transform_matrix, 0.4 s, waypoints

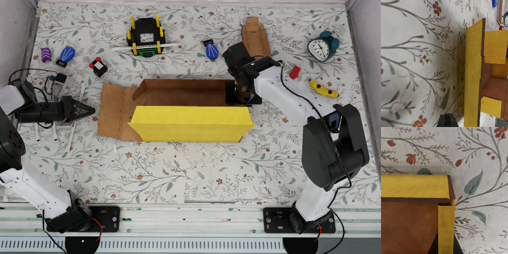R 352 -143 45, 15 -1 -99, 0 -100 1, 8. L 320 314 37, 26 -80 -54, -2 -56 83, 0. Camera -6 11 867, 31 -1 -95, 1 -100 1
right matrix: 0.988 -0.003 0.155 0.352 -0.002 -1.000 -0.006 -0.143 0.155 0.006 -0.988 0.045; gripper: 0.008
left matrix: 0.965 -0.020 0.262 0.320 0.206 -0.560 -0.802 0.314 0.163 0.828 -0.537 0.037; gripper: 0.000

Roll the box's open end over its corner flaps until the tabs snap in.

right matrix: 0.989 -0.005 0.145 0.353 -0.003 -1.000 -0.014 -0.144 0.145 0.013 -0.989 0.036; gripper: 0.000
left matrix: 0.966 -0.010 0.258 0.319 0.216 -0.513 -0.831 0.266 0.141 0.858 -0.494 0.038
